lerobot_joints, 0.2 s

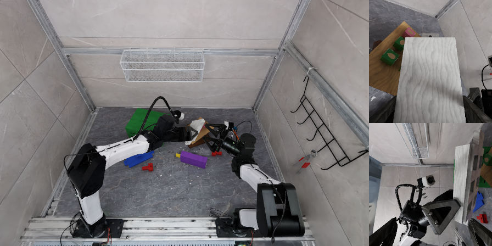R joints 1 75 29 49 -54 93, 340 -168 251, 58 81 4, 3 2 -100, 92. L joints -42 107 79 -3 14 -39, 380 -94 188, 45 -74 -50, -38 -66 65, 78. Camera -138 -54 877, 65 -1 -76, -1 -100 1
{"right_j1.pos": 0.7, "right_j2.pos": 75.1, "right_j3.pos": 29.3, "right_j4.pos": 49.4, "right_j5.pos": -54.4, "right_j6.pos": 92.5, "right_grip.pos": 100, "left_j1.pos": -41.9, "left_j2.pos": 107.5, "left_j3.pos": 79.2, "left_j4.pos": -3.5, "left_j5.pos": 14.4, "left_j6.pos": -39.4, "left_grip.pos": 85}

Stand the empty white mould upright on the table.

{"right_j1.pos": 0.7, "right_j2.pos": 75.1, "right_j3.pos": 29.3, "right_j4.pos": 49.4, "right_j5.pos": -54.4, "right_j6.pos": 92.5, "right_grip.pos": 100, "left_j1.pos": -43.5, "left_j2.pos": 101.4, "left_j3.pos": 70.7, "left_j4.pos": 11.4, "left_j5.pos": 12.1, "left_j6.pos": -52.7, "left_grip.pos": 77}
